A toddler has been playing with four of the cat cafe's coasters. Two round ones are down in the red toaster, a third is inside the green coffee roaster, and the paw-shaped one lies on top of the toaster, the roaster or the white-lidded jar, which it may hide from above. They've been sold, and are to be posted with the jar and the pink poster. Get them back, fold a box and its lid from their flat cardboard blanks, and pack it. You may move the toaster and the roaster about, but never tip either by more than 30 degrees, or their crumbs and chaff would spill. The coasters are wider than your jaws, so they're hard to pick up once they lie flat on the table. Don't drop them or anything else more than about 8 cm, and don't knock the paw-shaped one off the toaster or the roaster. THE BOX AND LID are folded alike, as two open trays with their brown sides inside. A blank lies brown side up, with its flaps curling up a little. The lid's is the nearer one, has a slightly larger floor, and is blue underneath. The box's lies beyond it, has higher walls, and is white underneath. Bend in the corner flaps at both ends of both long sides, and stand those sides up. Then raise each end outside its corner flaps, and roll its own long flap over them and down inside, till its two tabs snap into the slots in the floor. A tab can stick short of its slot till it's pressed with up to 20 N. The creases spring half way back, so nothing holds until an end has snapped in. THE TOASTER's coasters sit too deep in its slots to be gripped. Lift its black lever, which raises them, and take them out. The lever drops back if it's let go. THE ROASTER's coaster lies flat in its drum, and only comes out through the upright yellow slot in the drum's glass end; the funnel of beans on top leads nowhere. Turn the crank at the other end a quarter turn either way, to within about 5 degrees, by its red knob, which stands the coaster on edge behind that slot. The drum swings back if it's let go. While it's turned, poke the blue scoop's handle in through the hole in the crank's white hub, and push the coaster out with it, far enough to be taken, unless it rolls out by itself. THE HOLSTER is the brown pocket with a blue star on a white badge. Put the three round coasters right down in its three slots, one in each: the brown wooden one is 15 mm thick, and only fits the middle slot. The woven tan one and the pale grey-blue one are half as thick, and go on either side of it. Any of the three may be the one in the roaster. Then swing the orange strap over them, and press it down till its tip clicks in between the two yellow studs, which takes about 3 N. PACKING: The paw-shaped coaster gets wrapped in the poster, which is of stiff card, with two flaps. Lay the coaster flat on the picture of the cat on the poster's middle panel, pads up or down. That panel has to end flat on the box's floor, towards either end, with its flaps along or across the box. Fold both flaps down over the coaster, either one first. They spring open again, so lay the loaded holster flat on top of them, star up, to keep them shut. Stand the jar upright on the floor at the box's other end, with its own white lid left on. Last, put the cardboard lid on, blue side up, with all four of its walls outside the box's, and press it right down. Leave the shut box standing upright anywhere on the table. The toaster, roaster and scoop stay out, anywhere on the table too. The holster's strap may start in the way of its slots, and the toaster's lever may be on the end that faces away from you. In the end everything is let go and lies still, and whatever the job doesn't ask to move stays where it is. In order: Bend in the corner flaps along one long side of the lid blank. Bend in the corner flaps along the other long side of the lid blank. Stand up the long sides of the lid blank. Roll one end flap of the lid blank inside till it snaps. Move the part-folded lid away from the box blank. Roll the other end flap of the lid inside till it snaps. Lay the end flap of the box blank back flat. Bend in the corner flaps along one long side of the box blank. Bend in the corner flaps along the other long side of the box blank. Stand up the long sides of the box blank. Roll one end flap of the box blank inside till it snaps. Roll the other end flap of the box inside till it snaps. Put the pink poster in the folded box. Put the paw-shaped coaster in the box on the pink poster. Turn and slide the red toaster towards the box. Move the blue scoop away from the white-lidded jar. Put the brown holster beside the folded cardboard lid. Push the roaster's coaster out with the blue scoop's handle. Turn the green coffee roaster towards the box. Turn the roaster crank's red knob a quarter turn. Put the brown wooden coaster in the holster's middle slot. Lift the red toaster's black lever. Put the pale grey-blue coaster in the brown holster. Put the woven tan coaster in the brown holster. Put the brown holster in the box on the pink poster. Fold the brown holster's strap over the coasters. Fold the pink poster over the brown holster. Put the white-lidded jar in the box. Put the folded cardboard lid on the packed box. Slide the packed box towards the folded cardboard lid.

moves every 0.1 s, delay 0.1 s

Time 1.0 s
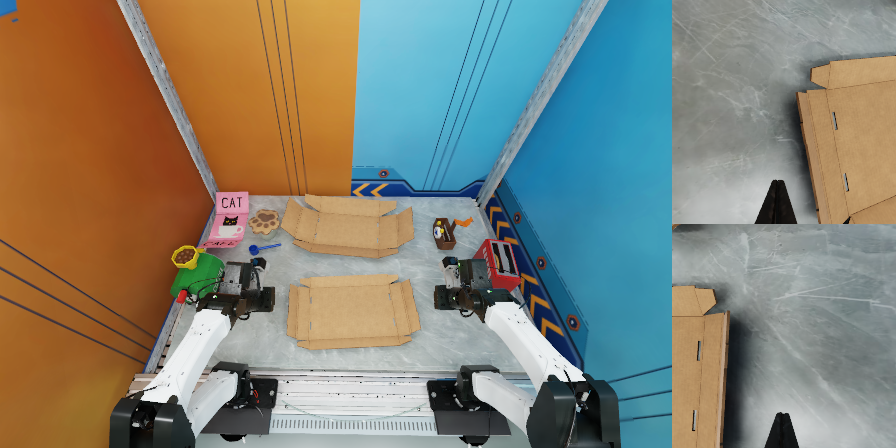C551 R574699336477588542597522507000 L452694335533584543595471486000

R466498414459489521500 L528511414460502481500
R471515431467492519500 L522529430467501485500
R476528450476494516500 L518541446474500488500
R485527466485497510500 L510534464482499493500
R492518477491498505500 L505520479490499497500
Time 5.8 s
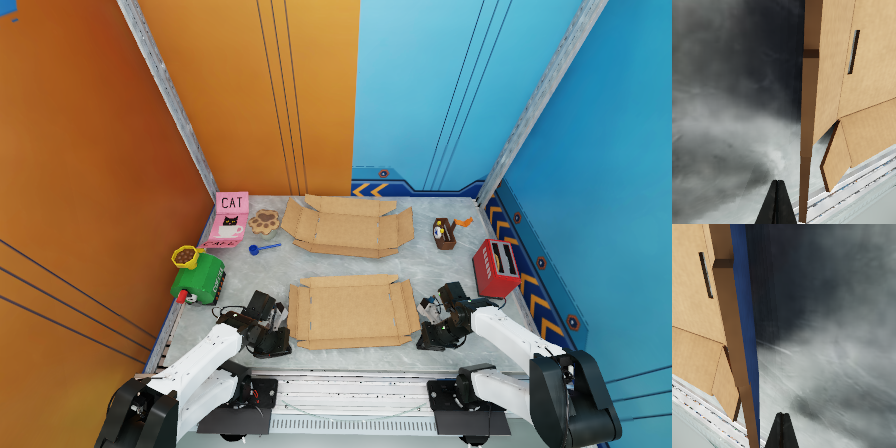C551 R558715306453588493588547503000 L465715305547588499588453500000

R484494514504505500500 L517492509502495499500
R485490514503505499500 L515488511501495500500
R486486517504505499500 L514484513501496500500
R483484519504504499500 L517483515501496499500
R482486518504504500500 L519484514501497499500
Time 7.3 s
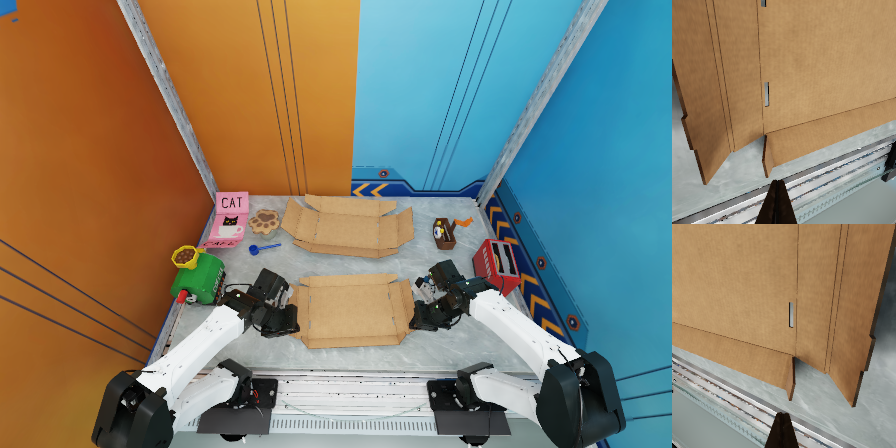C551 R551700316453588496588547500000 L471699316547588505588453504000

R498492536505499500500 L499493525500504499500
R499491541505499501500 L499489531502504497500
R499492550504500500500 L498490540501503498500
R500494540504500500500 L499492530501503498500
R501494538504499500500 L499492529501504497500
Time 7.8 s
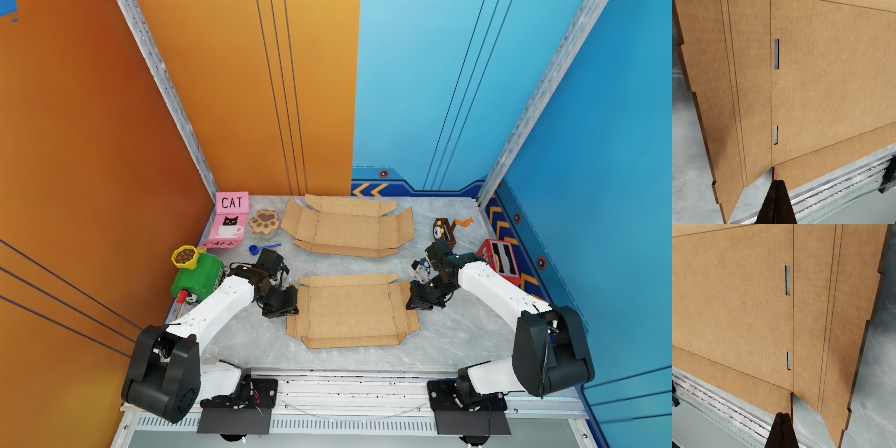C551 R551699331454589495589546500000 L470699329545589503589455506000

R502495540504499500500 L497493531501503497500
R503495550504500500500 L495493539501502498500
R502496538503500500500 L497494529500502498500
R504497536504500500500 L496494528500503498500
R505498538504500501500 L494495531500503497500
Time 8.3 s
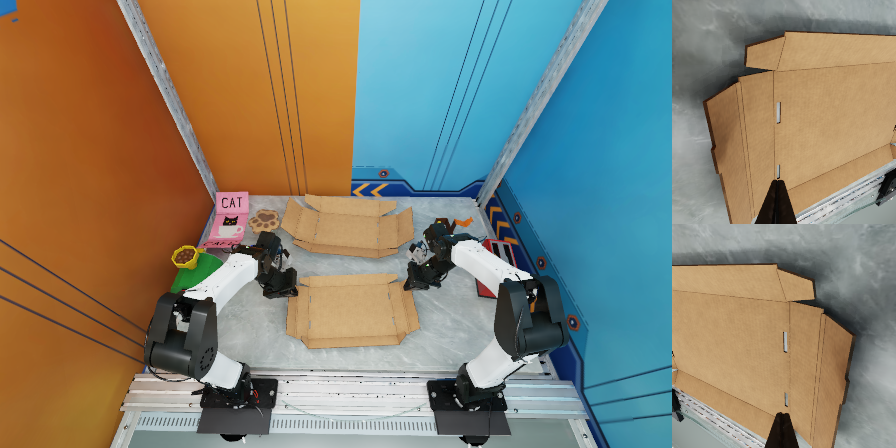C551 R552699345454589497589546501000 L468698343546589504589454504000

R506499544504501501500 L493496536499502497500
R509504542508503502500 L490502532499502496500
R510508534511505503500 L489506524499502496500
R511509528513505503500 L488508517498502495500
R507508522511504503500 L493504510499503496500
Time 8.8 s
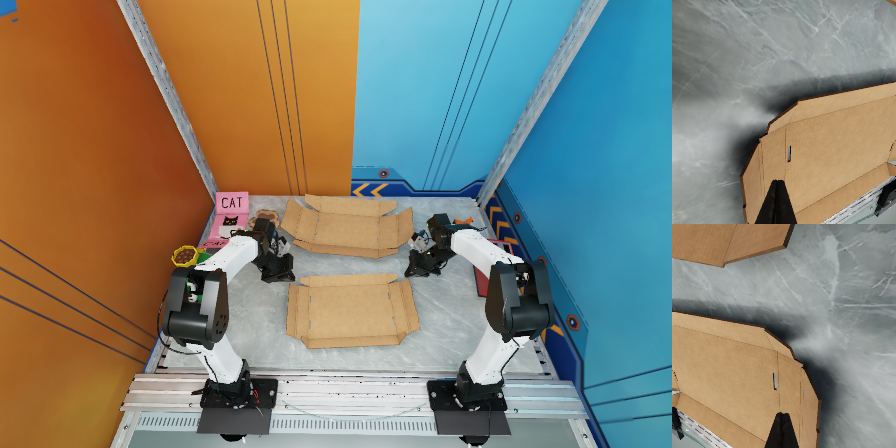C551 R556701358452588503588548500000 L464701356547588504588453504000

R506507520511504503500 L495502509500503495500
R505505520512504503500 L496502507500503495500
R506505519511504503500 L495503508500502495500
R506502518511504502500 L495503507500501495500
R505499519511504502500 L497502506501501496500
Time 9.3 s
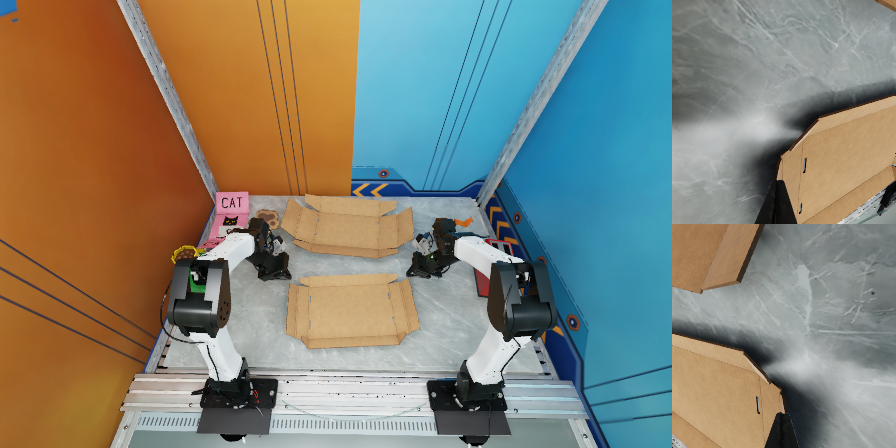C551 R559706361450586512586550500000 L461704360549587503587451504000

R505499517511504502500 L498501506501501496500
R503497515509504502500 L499500505500502496500
R504496515509504502500 L498501504499501496500
R504495516509504502500 L498501505500501496500
R504494514508504502500 L499499504500501496500
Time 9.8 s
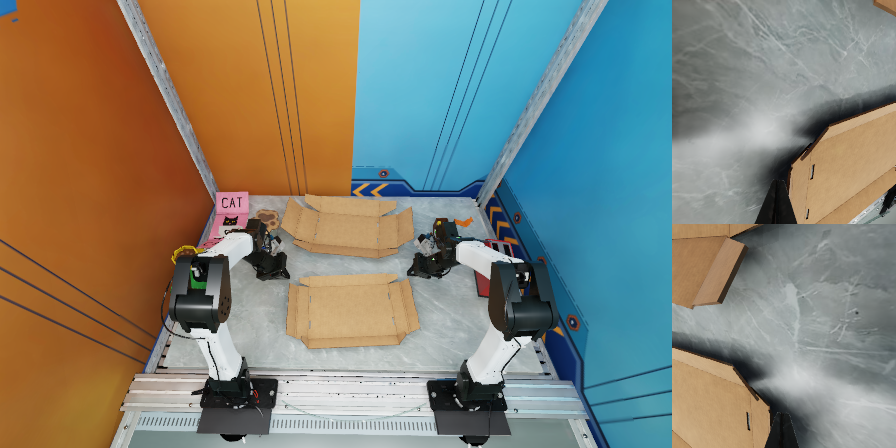C551 R560708363449584518586551501000 L459706361550586503586450503000

R502493512507504501500 L500498503500501496500
R501492511506503501500 L501497502500501496500
R501491509505503501500 L502496502500501497500
R501491509505502501500 L502496502499501497500
R501491508505502501500 L502496502499500497500
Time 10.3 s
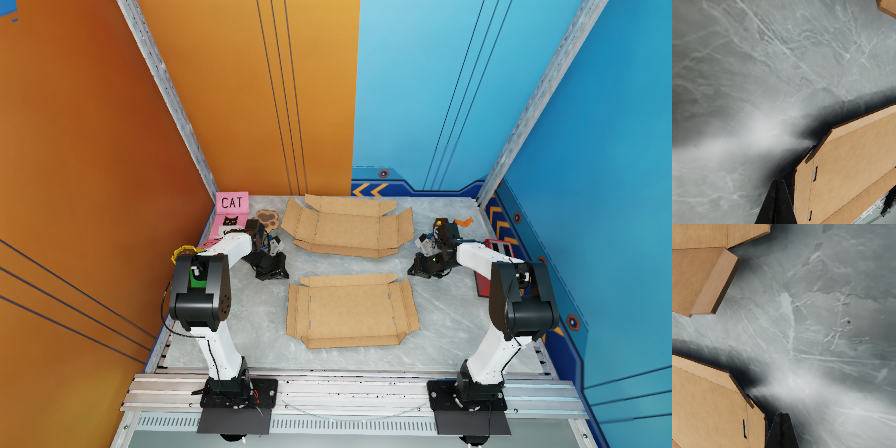C551 R561709365449583521585552501000 L459707362551586503586449502000

R501491508505502501500 L502496501499500497500
R501491508505502500500 L502497500499500497500
R501492508505502500500 L502497500499500497500
R501492508505502500500 L502497500499500497500
R501492508505502500500 L502497500499500497500
R501492508505502500500 L502497499499500497500
R501492508505502500500 L502497499499500497500
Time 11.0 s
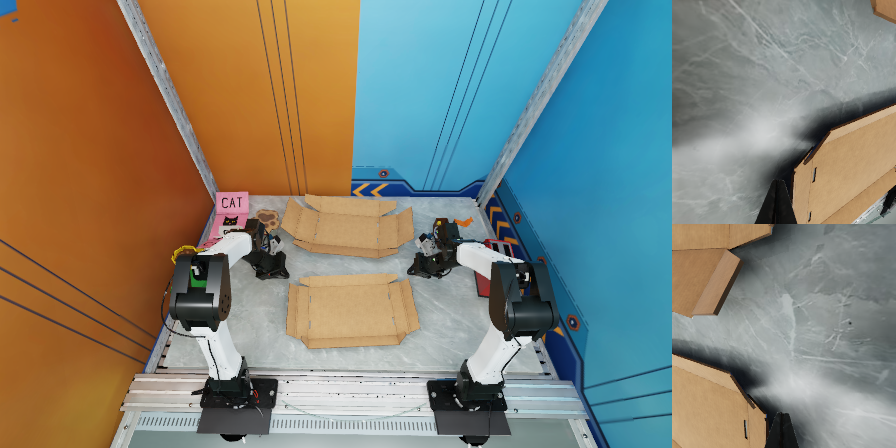C551 R561709365449583522585552502000 L459707362551586504586448502000

R501492507504502500500 L501497499
R501494505503502500500 L501497500
R501498503 L500498500
R501500501 L501498499
L501498499
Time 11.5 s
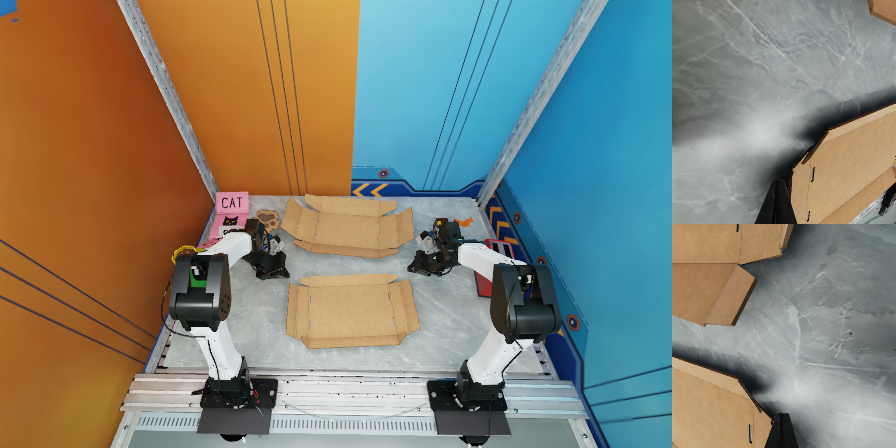C551 R561707366449582526585553502000 L459707362552585504585448502000

L501498499
L501498499
L501498499
L500498499
hold
hold
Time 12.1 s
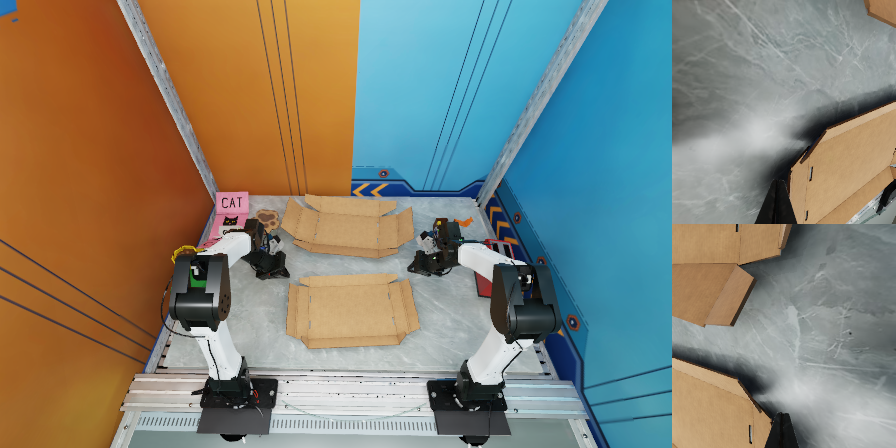C551 R561707366449582526585553502000 L459706362553585504585447502000

hold
hold
hold
hold
hold
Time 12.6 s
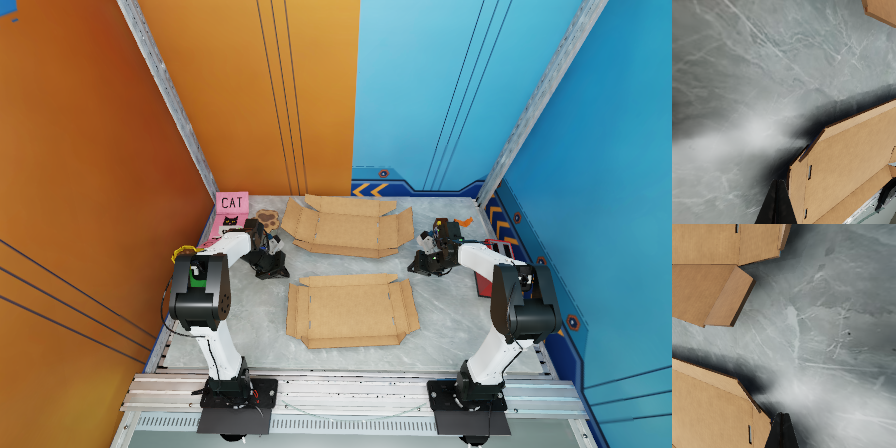C551 R561707367449582526585552502000 L459706362554584503584446502000

hold
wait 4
R497505501 L501503504503498501500
R493511502 L501505506507496501500
R490516503 L505513506506497501500
R488521503 L509519502504497501500
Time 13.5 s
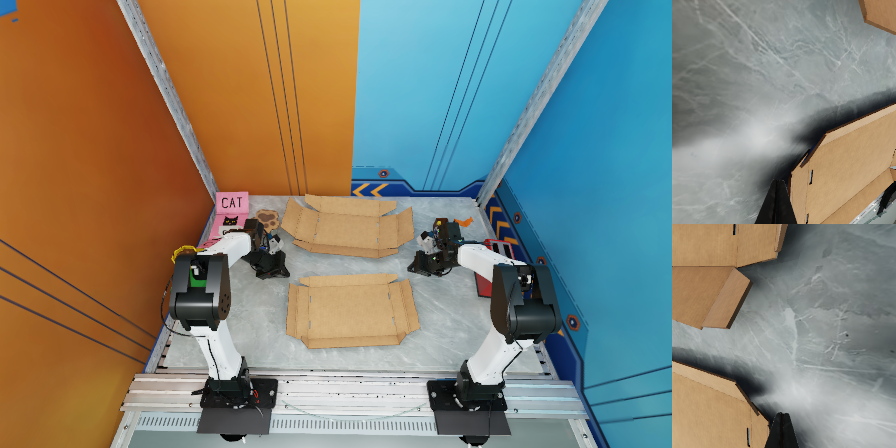C551 R561707367449582527585552502000 L459707363554584505584446502000

R487525502 L511519503504498501500
R487529501 L514523503503498501500
R485523501 L517519501
R481515502 L519513501
R480506501 L519504500
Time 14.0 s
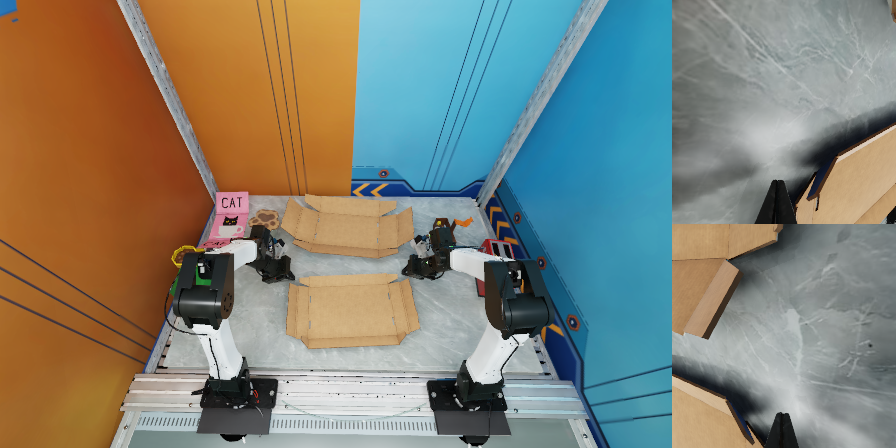C551 R556713367449582527585552502000 L463713364554584508584445502000

R481503499 L517499499
R484499496 L514495496
R486495495 L512491494500498502500
R484492493 L514489494
R481491492 L517487493
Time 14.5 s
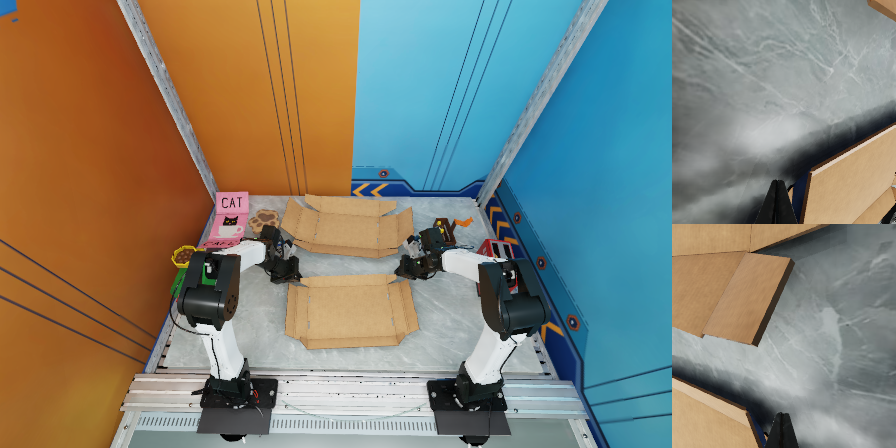C551 R550713367450582527585552502000 L470713363554584507584445502000

R488491491 L510485494502498502500
R496491492 L502485495502498502500
R505487493 L494481496502497502500
R508483492 L491477495501498502500
R509477491 L488469496501498502500
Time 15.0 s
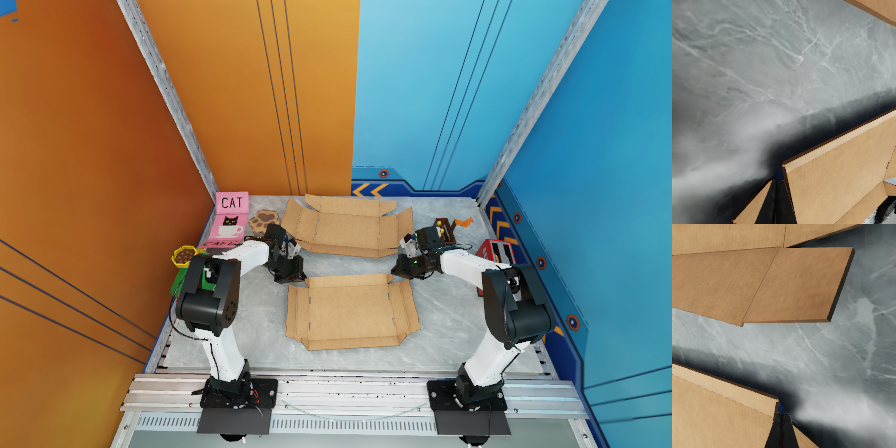C551 R547708365449582528585552502000 L473709361554584507584445502000

R511471492 L486462498502498502500
R498476486497498498500 L499468500508512501514
R484483480497496497500 L513479500512526500508
R474493473495496495500 L524490500515537500507
R470498470494496494500 L530498499516543499500
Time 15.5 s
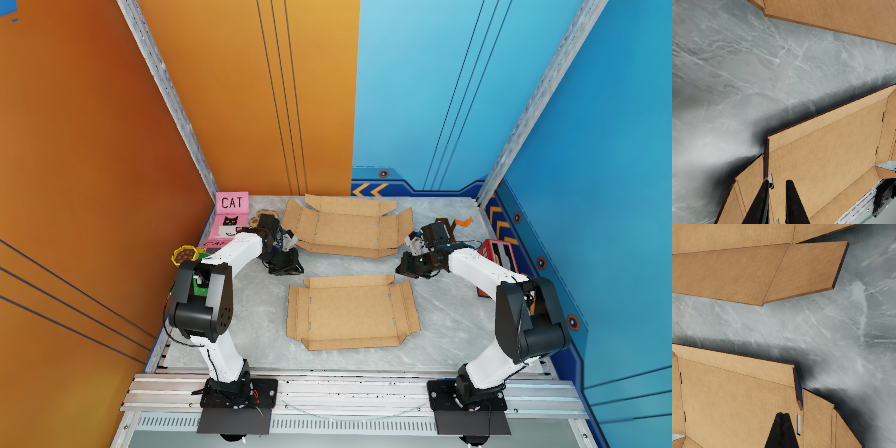C551 R547699360450583526586551502000 L472699363555583507583446490010

R473501470493498493500 L533503496515546499507
R476502472493500493500 L532502496516547498506
R478505475494501493500 L531499497517547498508
R479506479495502494500 L531498497517547497505
R480508486496502495500 L531498496516547497508
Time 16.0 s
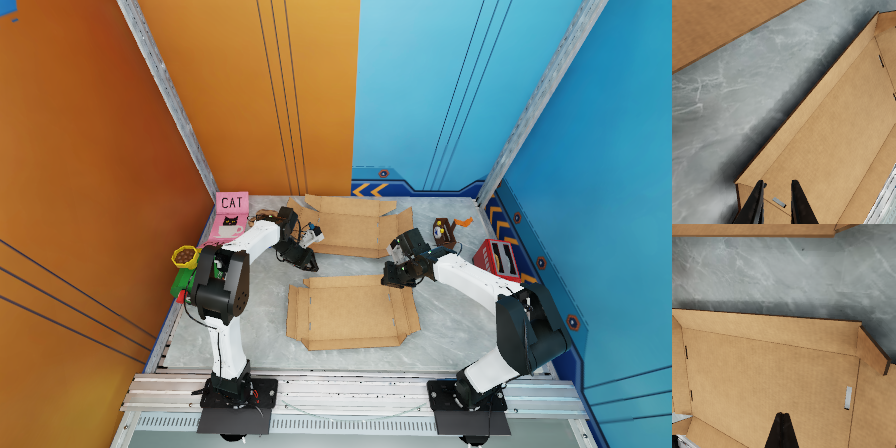C551 R534699350454587519589546505000 L483699364557582492562451438019

R481509490496502496500 L530500495516547497506
R482512494497502497500 L528502493514545498507
R480515498498502497500 L526504492513544498505
R478517502499502498500 L517512491509532499500
R477517504 L508521491506522501500
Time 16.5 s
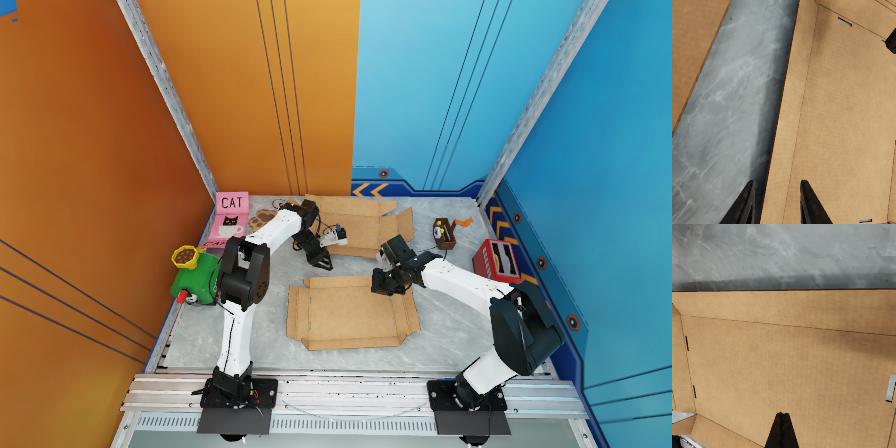C551 R526701345457589516590543503000 L495699366553582479516466407029

R483512506 L500519489502512502500
R489507507 L499515492501507503500
R494503507 L498511492500504503500
R495502506 L498510493499502503500
R496503505 L497510493498502503500
